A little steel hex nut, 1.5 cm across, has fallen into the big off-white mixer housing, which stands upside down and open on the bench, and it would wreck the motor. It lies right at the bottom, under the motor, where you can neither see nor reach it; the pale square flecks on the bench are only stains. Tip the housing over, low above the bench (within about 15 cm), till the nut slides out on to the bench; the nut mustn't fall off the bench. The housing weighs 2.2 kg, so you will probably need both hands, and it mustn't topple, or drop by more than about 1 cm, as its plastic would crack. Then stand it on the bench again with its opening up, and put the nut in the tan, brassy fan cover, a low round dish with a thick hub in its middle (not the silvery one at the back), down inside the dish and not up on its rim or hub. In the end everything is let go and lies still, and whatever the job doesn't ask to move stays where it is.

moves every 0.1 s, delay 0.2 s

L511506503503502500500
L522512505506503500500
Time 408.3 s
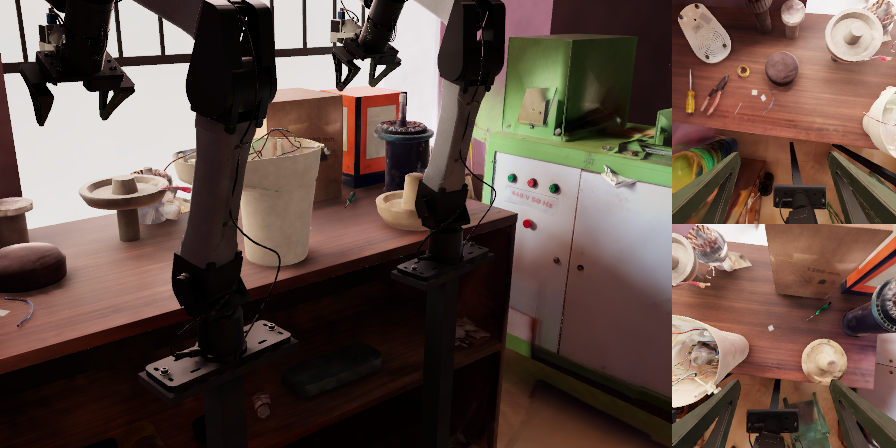C518 R507544602469588535573499568092 L399542499465587534572501569092

L533514508510504500490
L540512511513506500490
L543513513515506499495
L530509510511504498500
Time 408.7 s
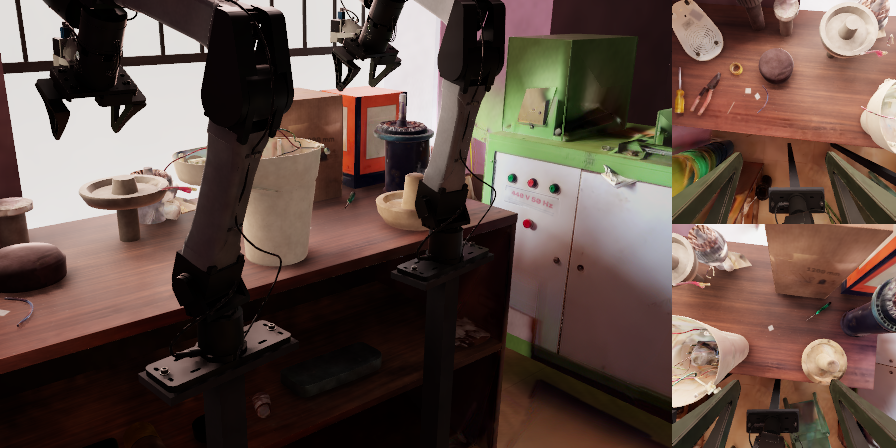C518 R507544602469588535573499568092 L405547500466586539574499567085

L530511511511504497483
L531513514512505498483
L540517514514506498492
L529509509511504498500
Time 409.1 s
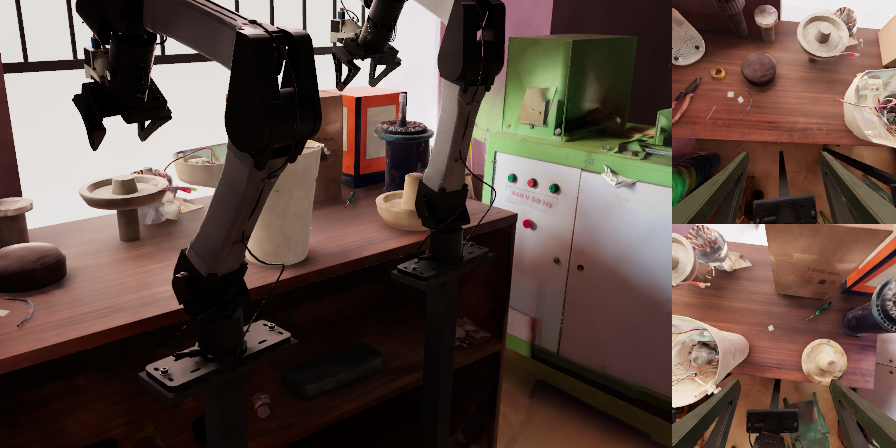C518 R507544602469588535573499568092 L415552503468580550578492563070

L528510509511503497475
L530513514513504497475
L537519515513506497489
L525512508509502497500
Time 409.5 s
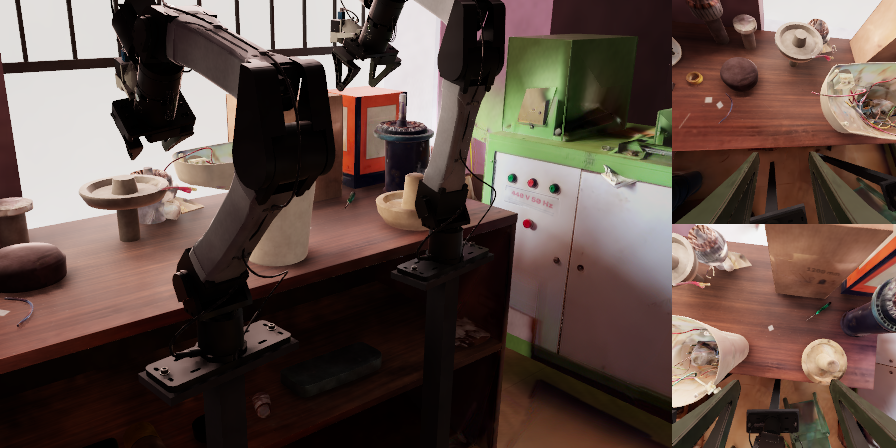C518 R507544602469588535573499568092 L425556507471573562582485555048

L522510509510501498474
L523513514513502498474
L528516514513503498488
L525515515513502497492
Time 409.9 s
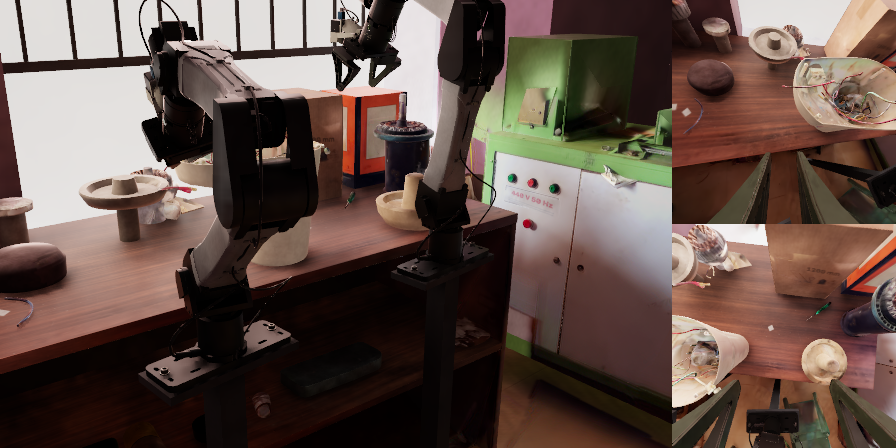C518 R507544602469588535573499568092 L435561512478564574586477545022

L519513517512501498492
L515512515511500498500
L512510512509500498500
L505505505505499499500
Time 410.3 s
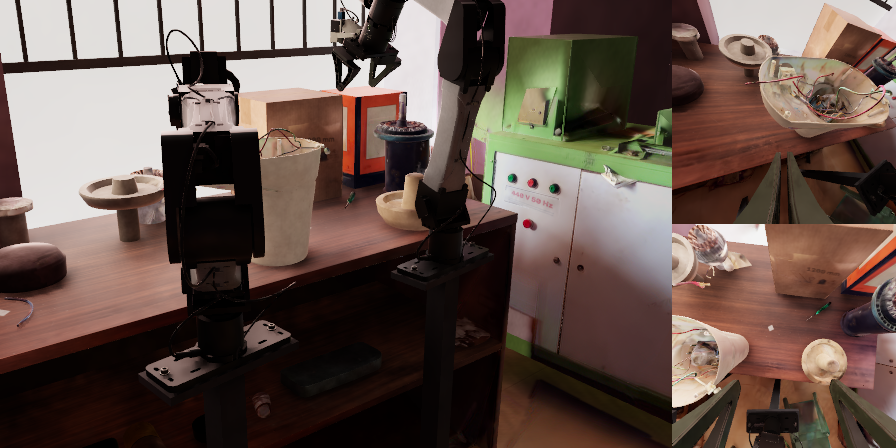C518 R507544602469588535573499568092 L445566519485552584589470534008

L502502506504499499500
L503500509505500500500
L505502510504501500500
L504505508
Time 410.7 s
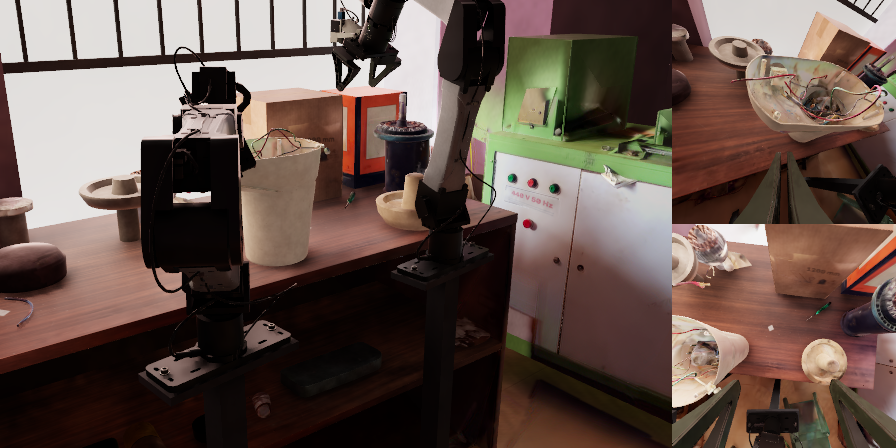C518 R507544602469588535573499568092 L447568522486546588589466531008

L503505508502500500500
L503504508
L503505508502501500500
L503504506
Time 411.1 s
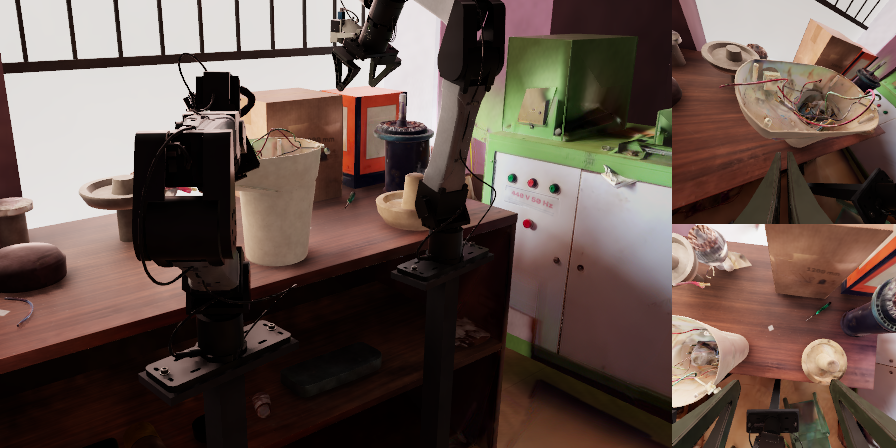C518 R507544602469588534573499568092 L449568525487543590589465529008

L502503503
L502502502
L501501501
L501501501
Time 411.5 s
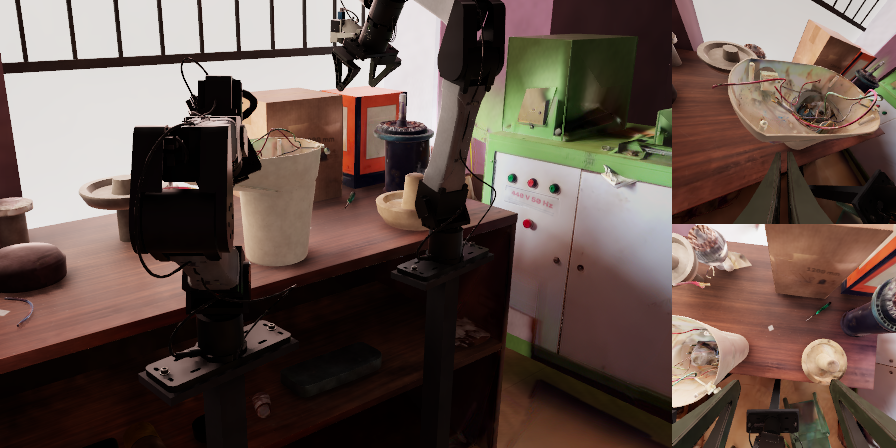C518 R507544602469588534573499568092 L449569527488542590589465528008

L501501501
hold
hold
hold
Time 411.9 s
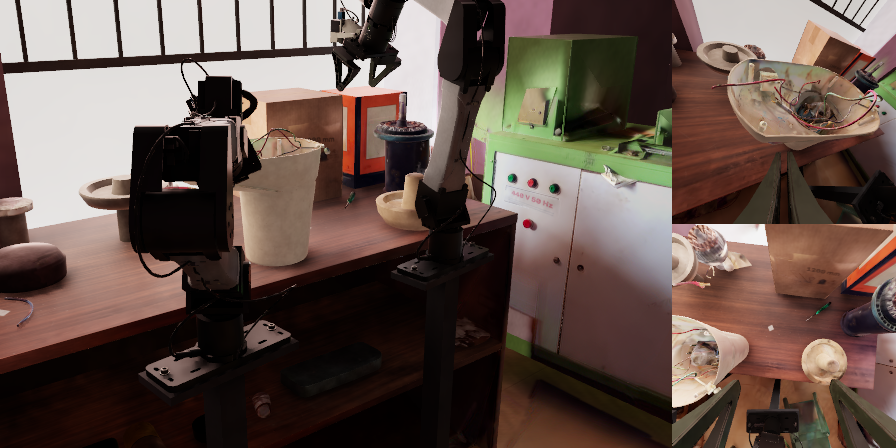C518 R507544602469588534573499568092 L449569527488541590589465528008

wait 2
L499502505
L498503510500499501500
L496504512
L494503512
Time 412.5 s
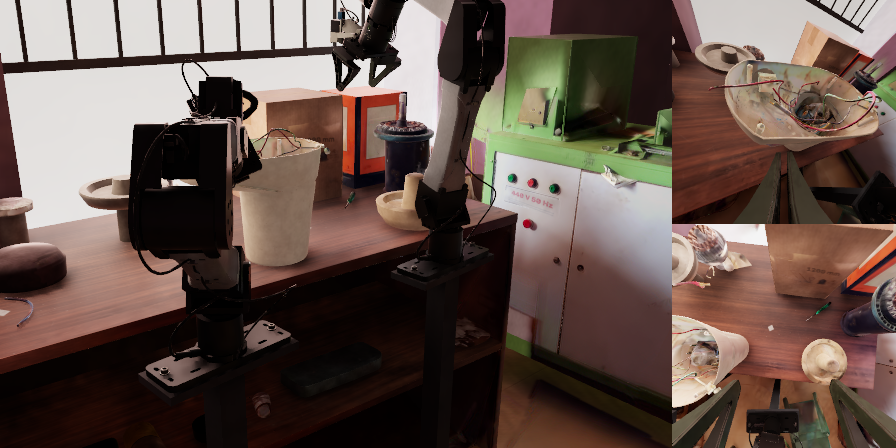C518 R507544602469588534573499568092 L449569528488541591589465528008

L491500510
L489497510501501499500
L485495511503503498500
L485493512504505497500
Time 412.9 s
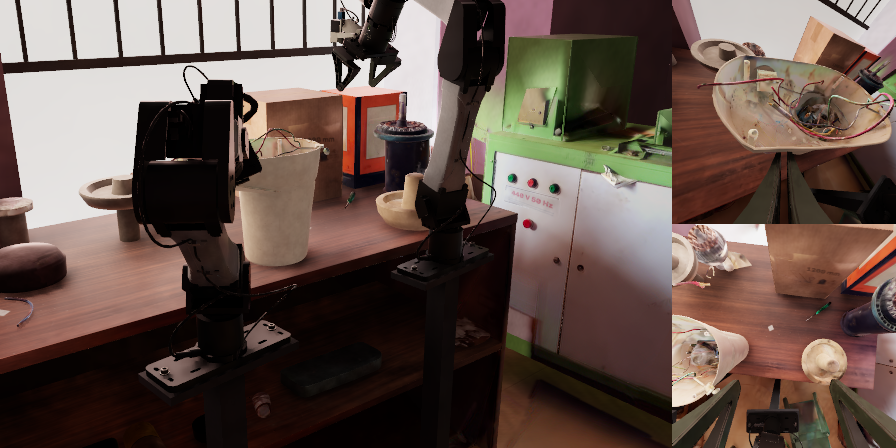C518 R507544602469588534573499568092 L448572532488543590589465529008

L485493515505508495500
L486493516506510493500
L486493520507513491500
L487492522507515489500
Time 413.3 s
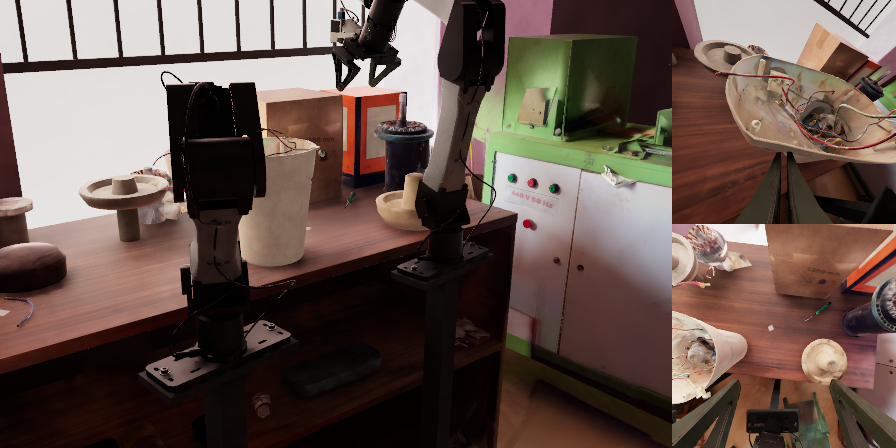C518 R507544602469588534573499568092 L441572536489541591587460529008

L489491525507516487500
L490484528508517487500
L491478531509517486500
L493475531510517486500
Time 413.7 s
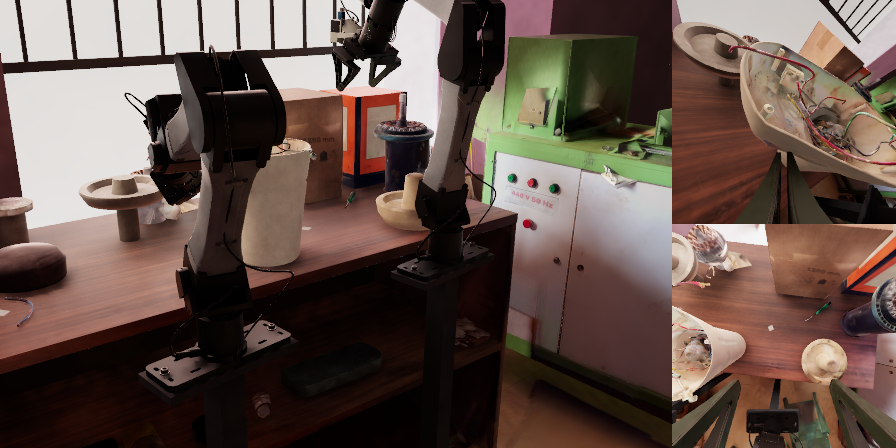C518 R507544602469589534573499568092 L433577543501540592582447522008

L500475522509514490500
L503475520508514491500
L502475519508512492500
L502475521508512492500
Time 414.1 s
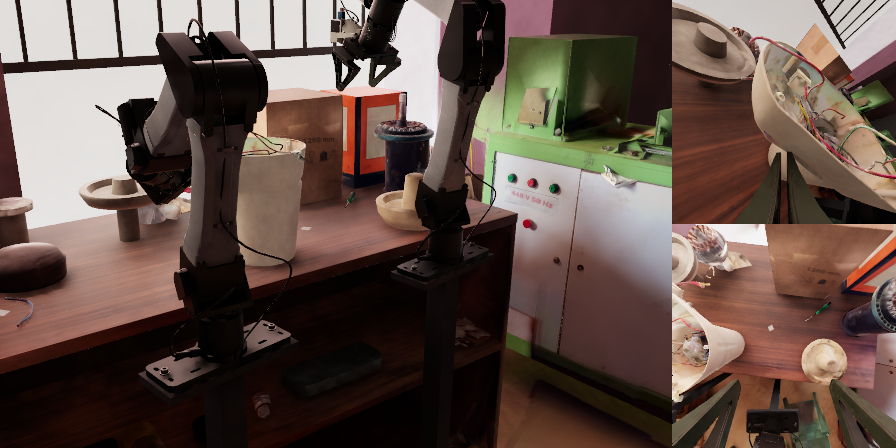C518 R507544602469589534573499568092 L428578550513535593576436514008

L503475517508511493500
L504475515508511494500
L505476513507511495500
L505476513507510496500
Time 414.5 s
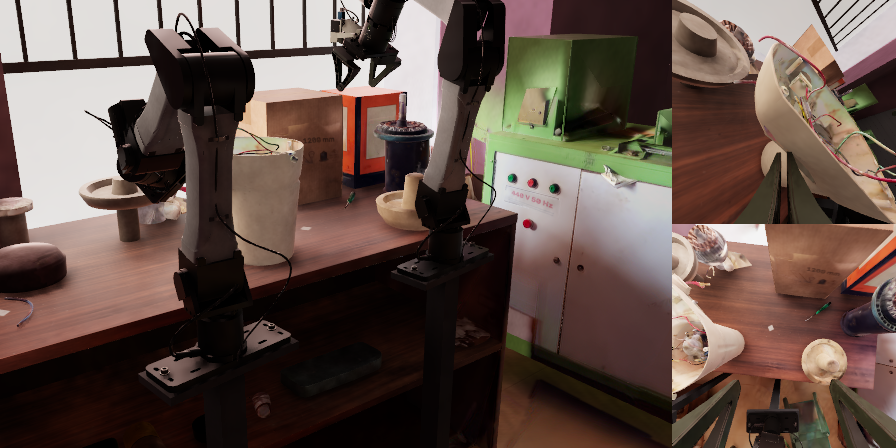C518 R507544602469589534573499568092 L426578555520532592570430509008

L505476513507510496500
L505476513507510496500
L505477510507509497500
L506477507507509499500
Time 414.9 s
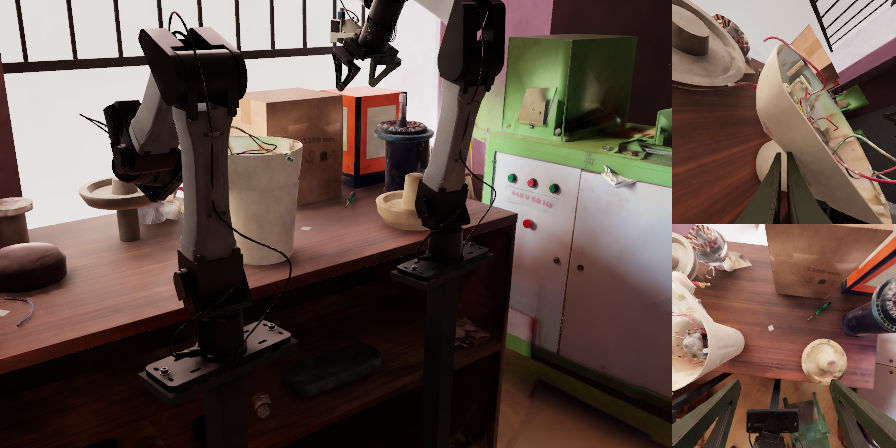C518 R507544602469589534573499568092 L425577558525530592567426506008

L506477505506508500500
L506477505506508500500
L506477505506507501500
L506477504506507501500
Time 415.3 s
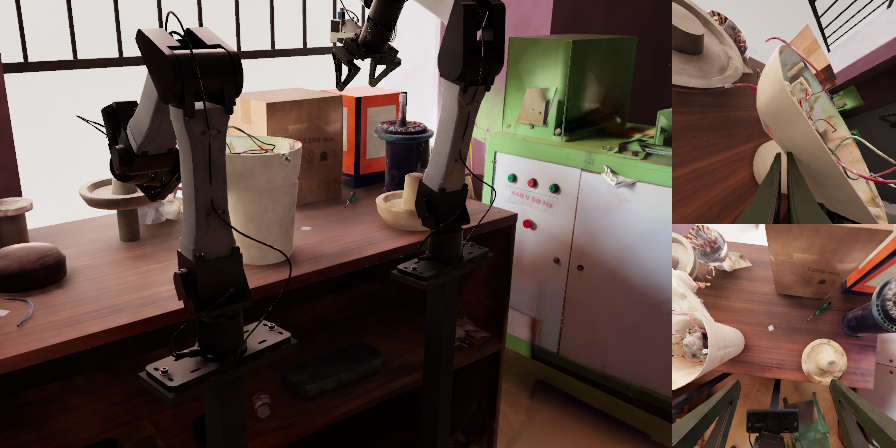C518 R507544602469589534573499568092 L425577560527529592565424505008

L506480503506506501500
L505485502504505501500
L504491500503503501500
L503494500502502501500
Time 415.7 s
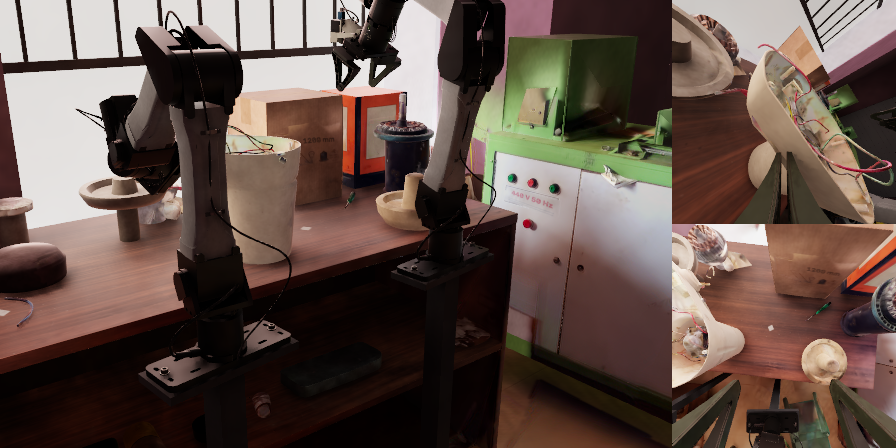C518 R507544602469589534573499568092 L426574561530526592565424500007

L502497499
L502497500
L502497500
L502497499
L502497500
L501497500
L501497499
L501498500
hold
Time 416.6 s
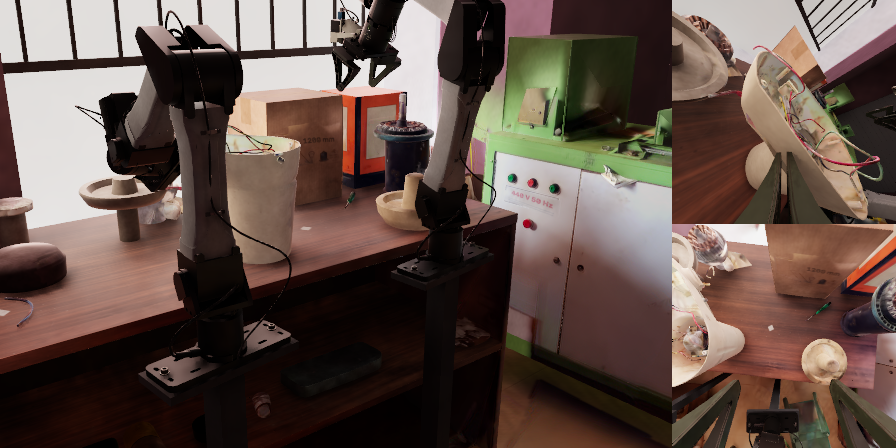C518 R507544602469589534573499568092 L426572561532525591565424498007

hold
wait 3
R496504502498501504500 L499500503499501498500
R491509503496502507500 L497500505499502495500
R484516504493504514500 L496500511498504491500
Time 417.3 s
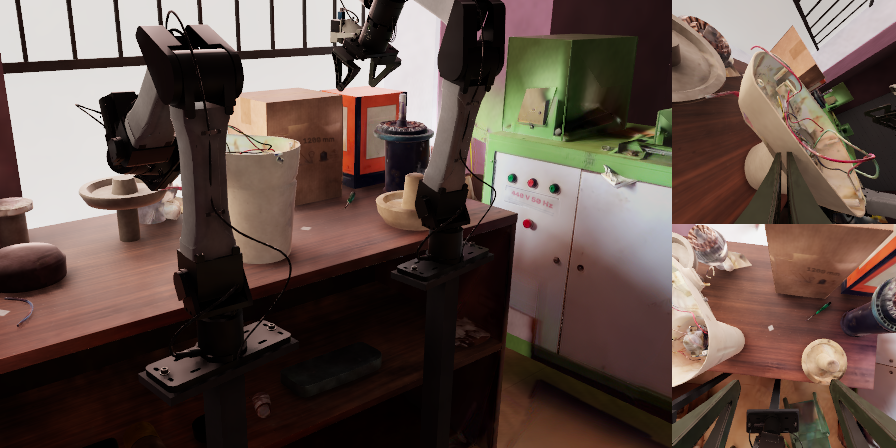C518 R507544602469588534573499568092 L427572561533524591565424497007

R480519504490506519500 L494505515495505487500
R479519502488507522500 L493511518493506482500
R478515499488508524500 L493513519492507479500
R477512498488507526500 L494514519491507477500
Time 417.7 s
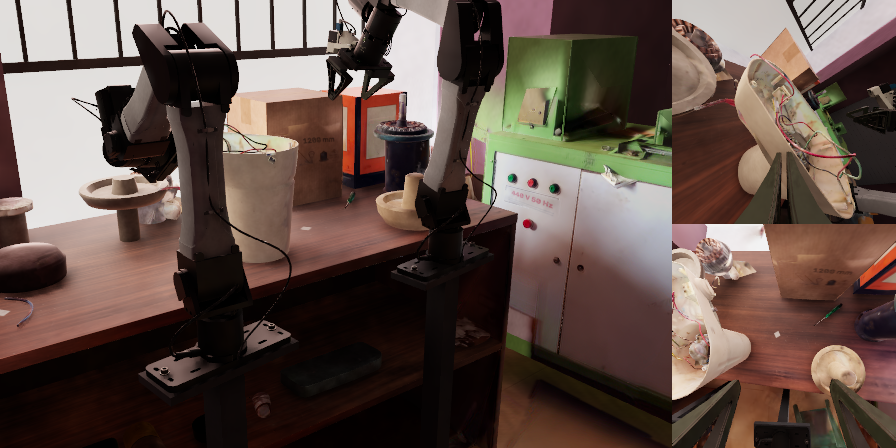C518 R502551606460586531575511566092 L426568565538521590562422492007

R477511497488507526500 L495515519490508477500
R478511496487506526500 L497515518490507477500
R478511495486505526500 L498515517490507478500
R479510495485504526500 L498515509490505481500
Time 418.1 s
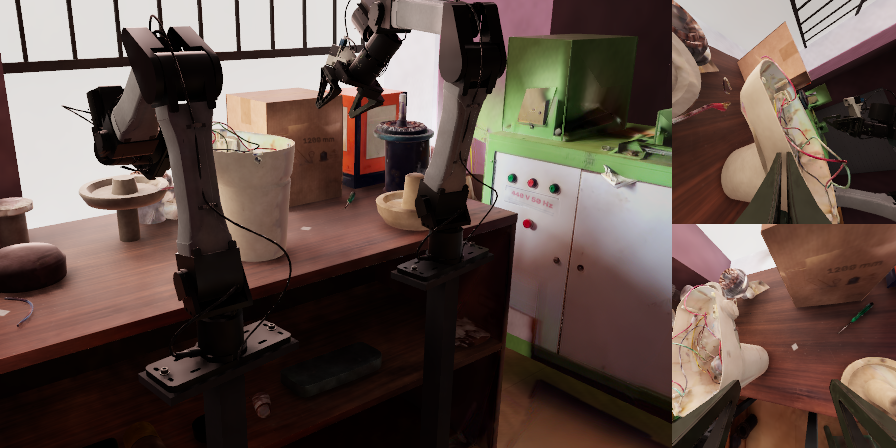C518 R495558608443578527574534558092 L424568572548517586548413490007

R479509495484503526500 L497515502491504485500
R479508494484502525500 L494516496491504486500
R479507494483501525500 L490516493492505486500
R479508493482499525500 L485518490491505483520
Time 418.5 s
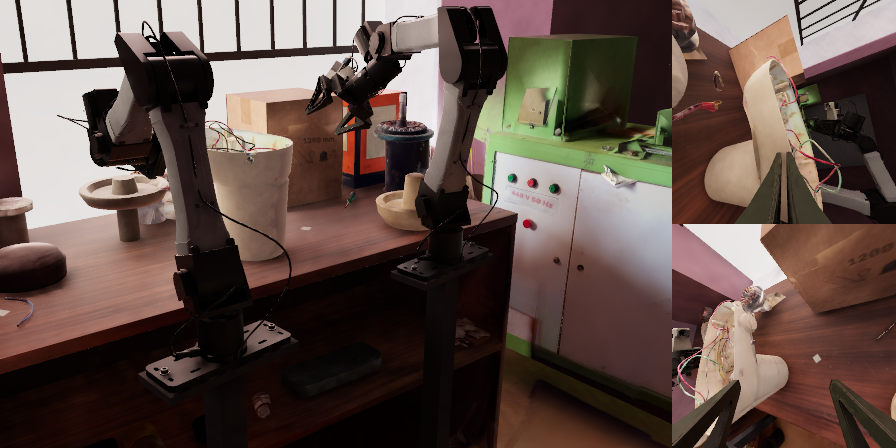C518 R488563610427564523565557550092 L423568575555513583535407491007

R480510493480498524500 L480524488489504481520
R481514493478495522500 L474530488486502480529
R482514493477493521500 L474531488486501480520
R483513492477491520500 L478528490487500482529
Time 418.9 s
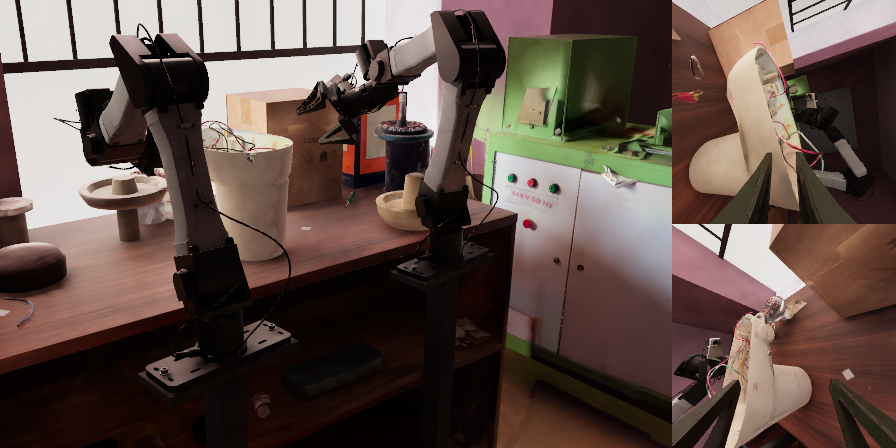C518 R481566611412545517548577543092 L424566572565507576524404488032

R483511490476489519500 L480529491486500482521
R484511489476487517500 L481531493485498482528
R485510488475485516500 L481533495485497483519
R486509486476483513500 L483534496483496483515
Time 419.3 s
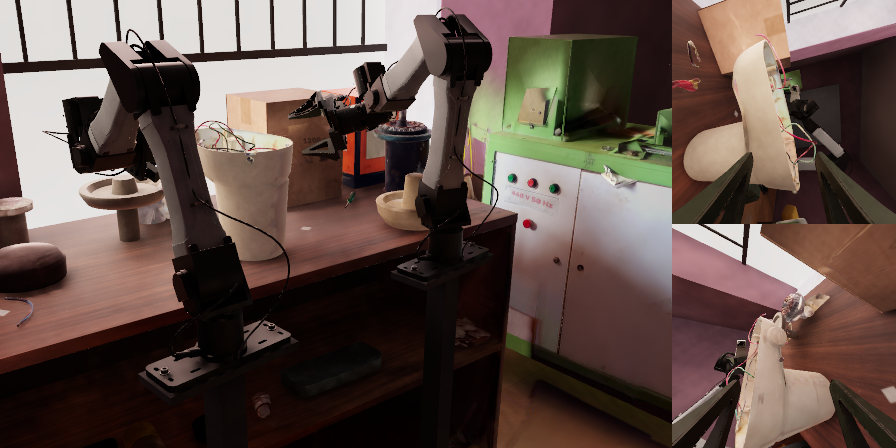C518 R474570612404527505527590534092 L421565570571501570515402486071

R487509485476482510500 L484536496482495483508
R491507486480485506500 L483535497485493486500
R492505485482485503500 L483533498487492488500
R491501486485484503500 L483534499486492488500
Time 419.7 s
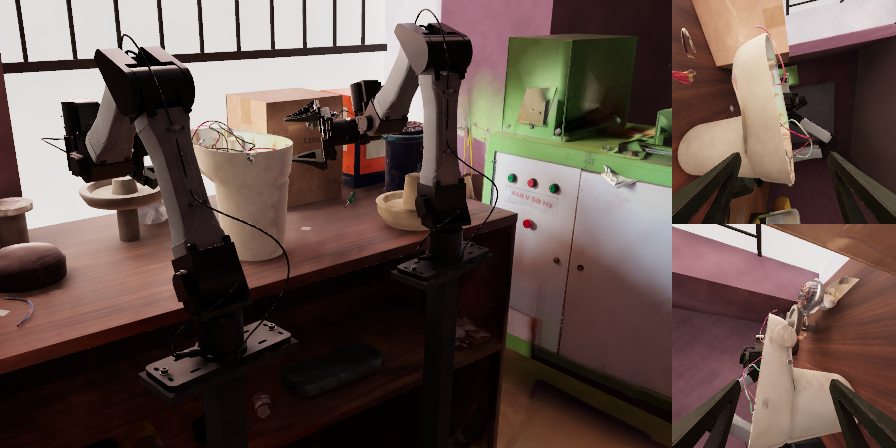C518 R470572612401511490509597521092 L421565569574500567510401488091

R489498489489484504500 L483535500486492488500
R490495492491486503500 L483534500488491489500
R491495492491486502500 L485527500492492493500
R491494493492485502500 L490516502494494495500
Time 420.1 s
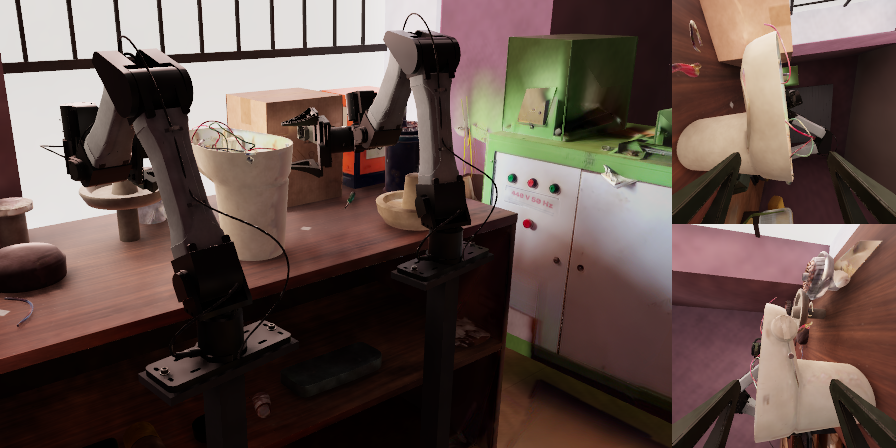C518 R468575609403505476503600509092 L420568568574500568505400494091

R492496494492488500500 L495505503497496498500
R495498494493492499500 L498500502
R497496495496495499500 L499498501
R497496497498496500500 L500497500502500502500
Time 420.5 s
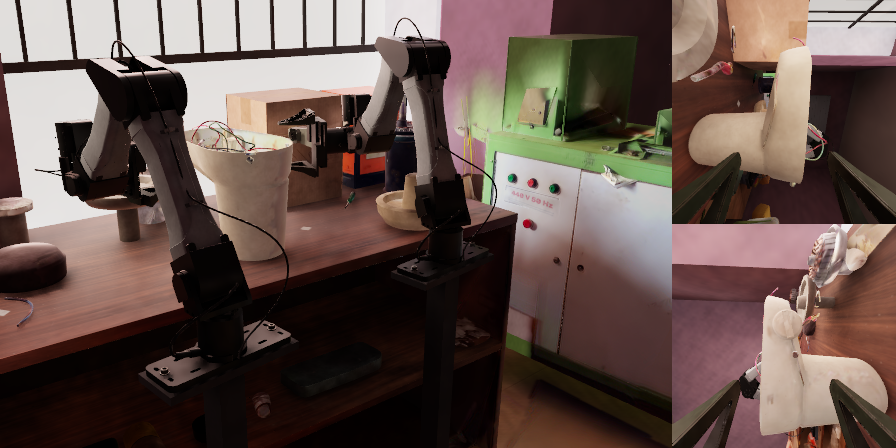C518 R466574608406501466500600503092 L417574568570500572498400502091

R496496498500496500500 L501497499
R496496498501497501500 L501498499
R497498499 L501497499
L501498499
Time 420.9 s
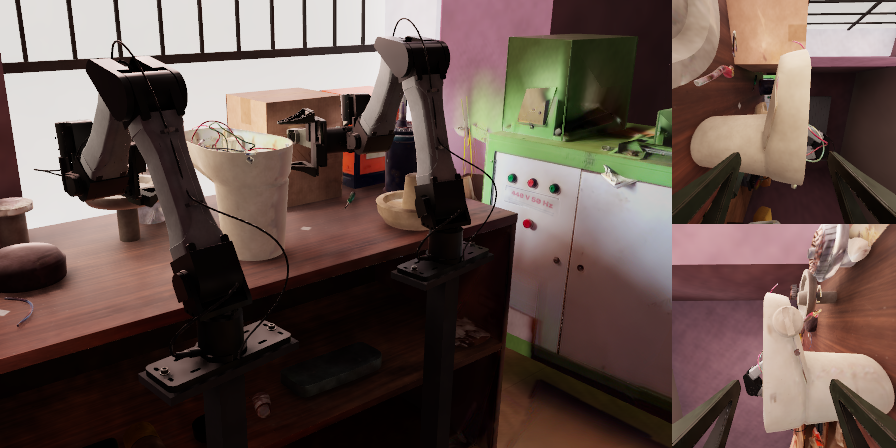C518 R466574607407501464501600500092 L417575568569501572499400501091

L500498499
L500498499
L500498500
L500498500
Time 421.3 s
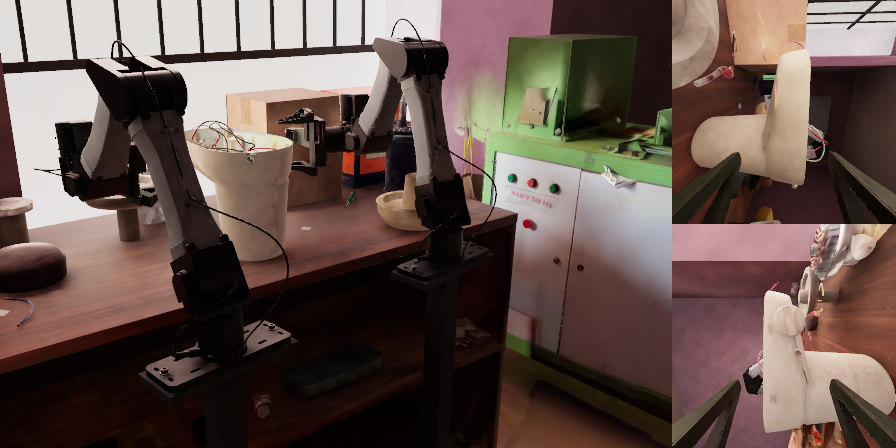C518 R465573607407500462500600500092 L417575568569501572500400501091

L500498500
L500498500
L500498500
L500498500
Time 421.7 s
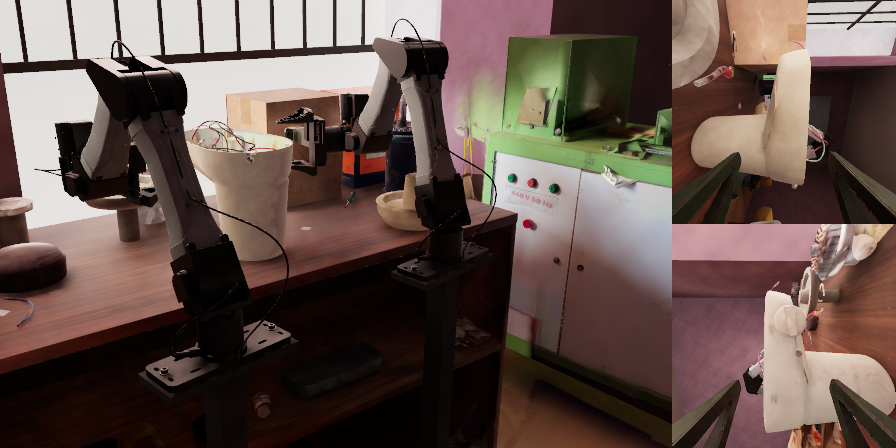C518 R465573607407500462500600501092 L417575568569501572500400501091

L500498500
L500498500
L500498500
L500498500
L500498500
L500498500
L500498500
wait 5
R491500496500497500500 L508500508500503500500
R482500491500494499500 L517500516500505500500
R475500484499491499500 L525500522501507500500
R475500482502491501500 L531503525500509500500
R479501485503492502500 L530509523497508498500
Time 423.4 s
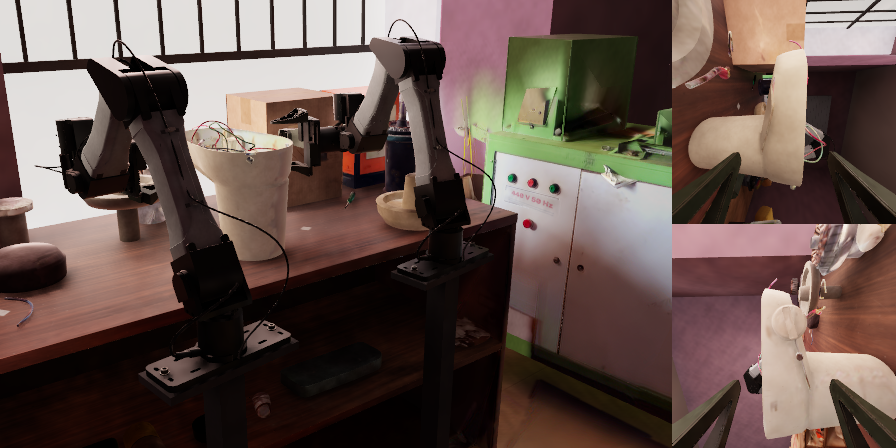C518 R461573605409501458501600498092 L418573570570500571501400500091

R488502491501496501500 L518515516497505498500
R491501493500497500500 L515515514499504499500
R492500493499497499500 L514515514499504499500
R491500492499496499500 L516514515498504499500
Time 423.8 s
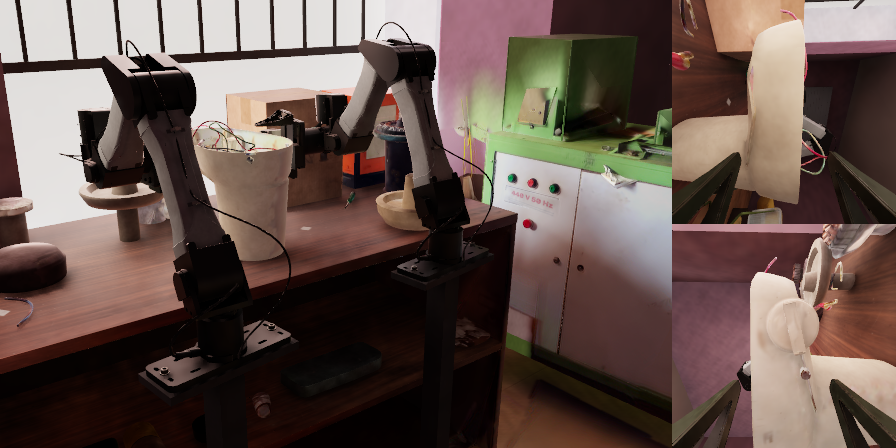C518 R455574600413500451500600501092 L426571574575500566501400499091

R492501492500497500500 L516514514498504499500
R493501493502497501500 L513513512499503500500
R496501496 L510514511
R496501496 L510514510500503500500
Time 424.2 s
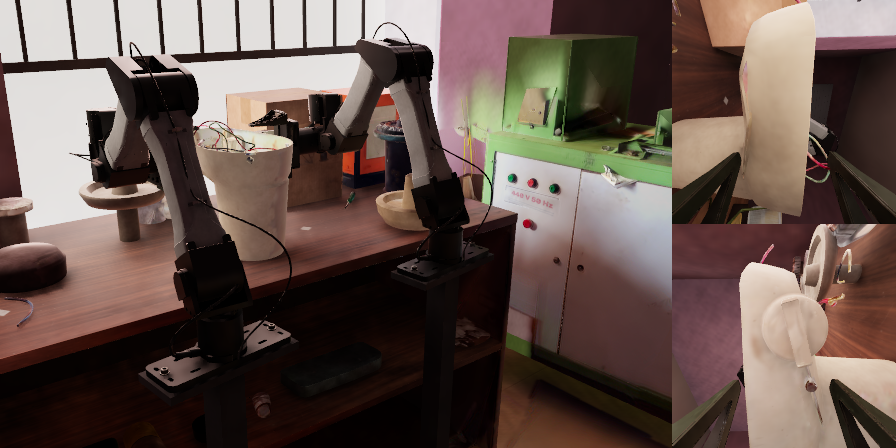C518 R452573597415501447501600500092 L430571576577500563500400500091

R496501496501498501500 L512514511500503500500
R495501494 L514514512499504499500
R496501496500499500484 L514514512498503499487
R498500498499499499484 L514514511498503499487
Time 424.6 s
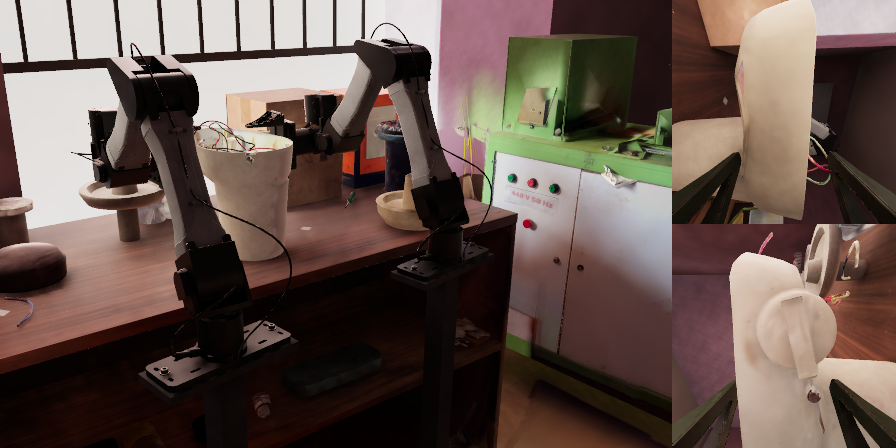C518 R450574596416501445500600501092 L430571577578500563501400499091

R500500501499500499482 L514511510500503500484
R500500501500500500489 L514508509501504501490
R500499500501500501488 L515507509501504501489
R500499500501500501492 L515506508501504501493
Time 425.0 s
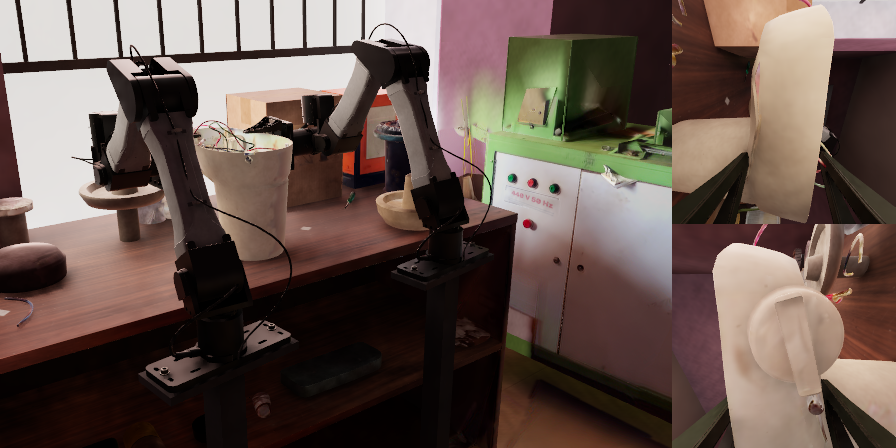C518 R449574595417501444501600500069 L430573578577500564499400502072

R500500500500500500490 L514506507501504501491
R500501500499500499493 L512505503500504500494
R500500500500500499460 L512504501500504500460
R501500499500500500460 L512503500500504500460
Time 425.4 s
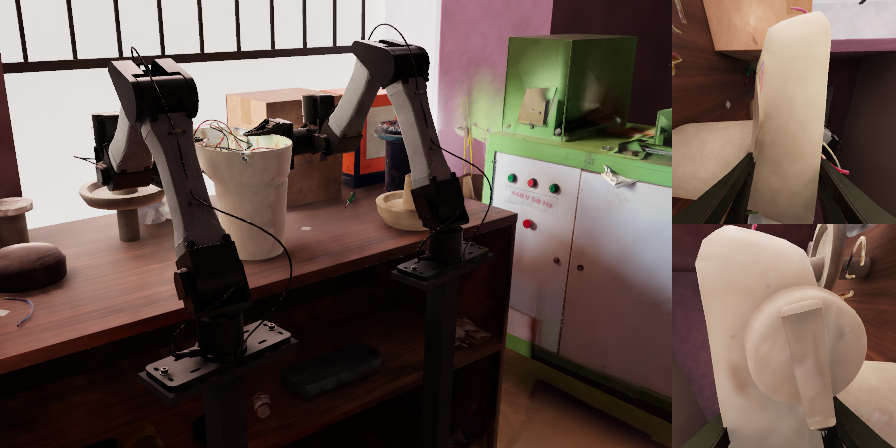C518 R449574595417500444500600501058 L430574580577501564500400501060

R501499498501500501460 L512502500500505500460
R501500498 L513502500500505500460
L512502500500505500460
L512502500500505500490
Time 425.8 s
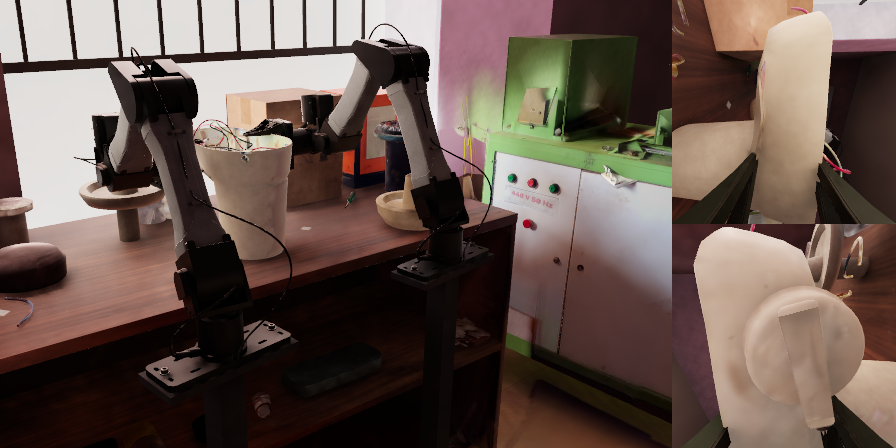C518 R449574596417501444501600500058 L430574580577501564500400501056

L512502500500505500490
L512502500500505500490
L512502500500504500490
L512502500500504500490
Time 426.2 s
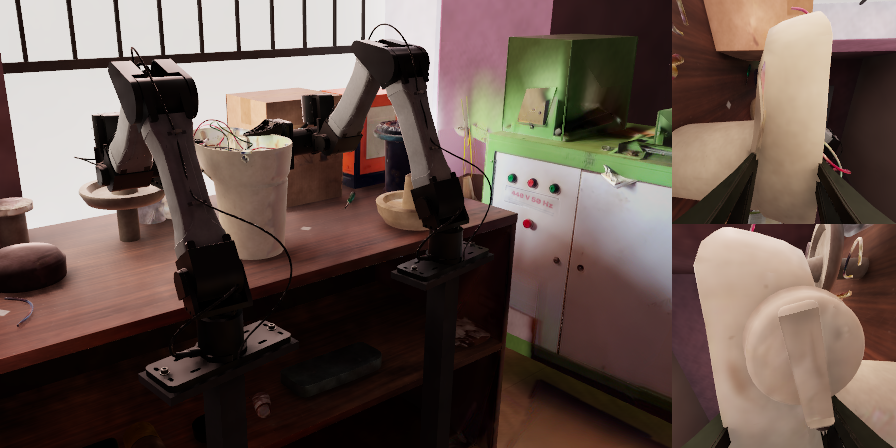C518 R449574596417501444501600500058 L430574580577501564500400501056

R500500499501500500515 L508502501500504500517
R500500499501500500515 L505502503500504500517
R500499499501500501513 L505502503500504500515
R502496501503501502510 L505506504499505499510
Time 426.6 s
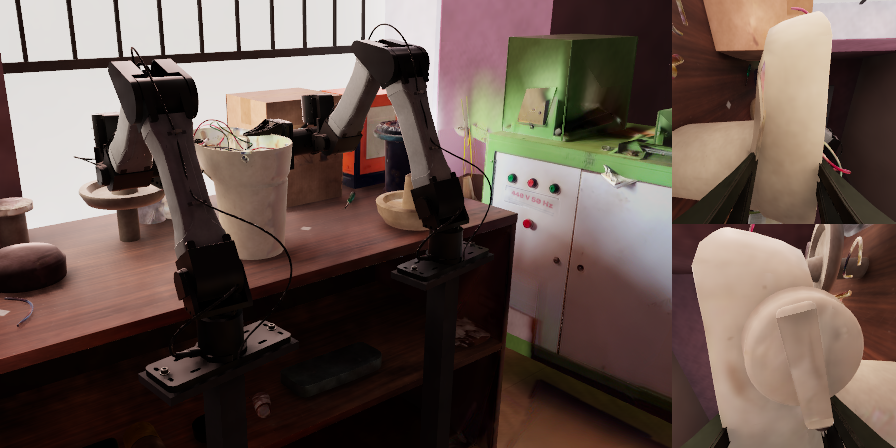C518 R449574596417501444502600499065 L430573580577501564501400500064

R504499501500501500510 L506506505498506499510
R504501501498501499505 L506508505497505498505
R506500502 L507510505498505499500
R508502503497502498500 L509509505498505499500
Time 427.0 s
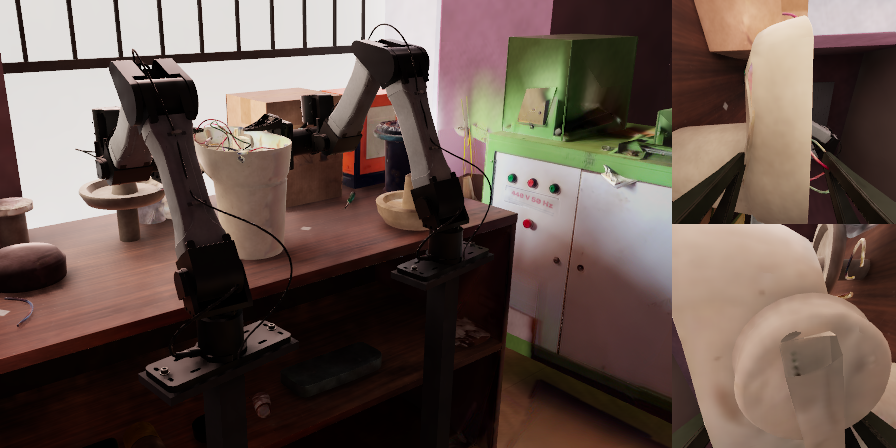C518 R449574595417501444499600502080 L430572582579500562501400499081

R508504502496502497500 L509509505499505499500
R507504501496502497500 L509509503499504499500
R506504500496501497500 L509509502498504499500
R506503500497501498500 L509509501497503498500
